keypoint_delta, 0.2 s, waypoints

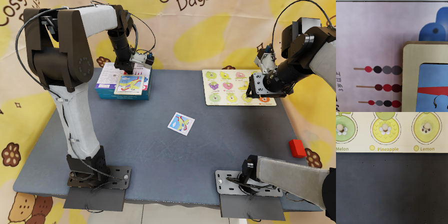R 285 400 327, 0 94 33, 100 0 1, 46. L -174 471 512, 1 100 7, -5 7 -100, 0. Camera 558, -1 84 54, 100 1 0

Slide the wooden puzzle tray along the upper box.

R500500500496500500505500500 L504489511498500493498502493
